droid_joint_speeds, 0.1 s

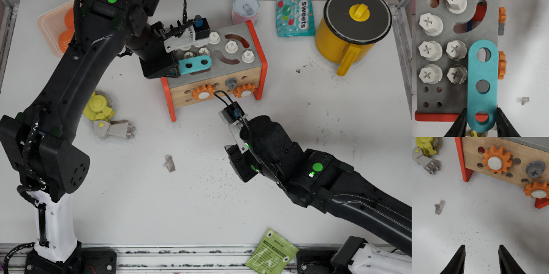R joints 48 73 49 -26 7 7, 248 -62 149, 50 40 -77, 62 -79 -1, 38. L joints -23 123 127 -80 17 48, 408 74 199, 9 -36 -93, -96 -28 2, 33. Camera 12 10 876, 33 -1 -94, 0 -100 1

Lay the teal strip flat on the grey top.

[0.00, 0.00, 0.00, 0.00, 0.00, 0.00, 0.59, 0.01, -0.06, -0.19, 0.14, 0.01, 0.00, 1.00]
